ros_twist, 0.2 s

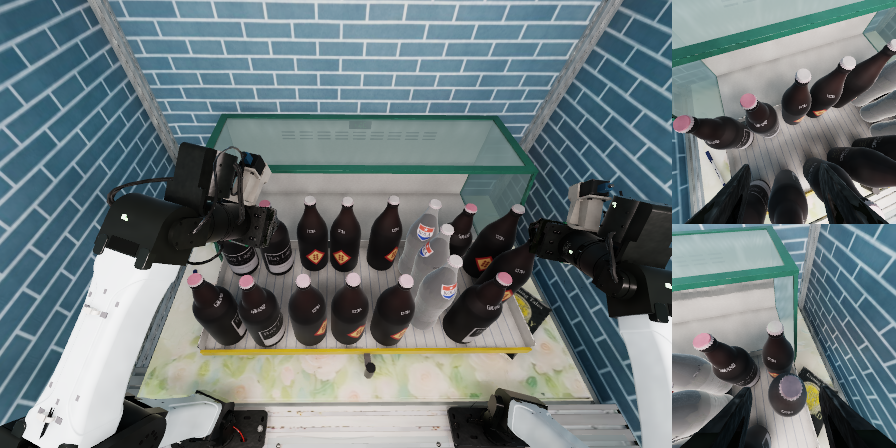R 293 -377 362, 82 -20 -54, -23 -97 1, 59. L 300 198 383, 66 -24 -72, -34 -94 0, 60. Camera -61 61 798, 65 -2 -76, -1 -100 1

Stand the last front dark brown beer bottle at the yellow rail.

right_twist: {linear: {x: -0.004, y: 0.000, z: -0.006}, angular: {x: 0.01, y: 0.01, z: 0.01}}
right_gripper: {position: 0.060}
left_twist: {linear: {x: 0.000, y: 0.000, z: 0.000}, angular: {x: 0.00, y: 0.00, z: 0.00}}
left_gripper: {position: 0.060}
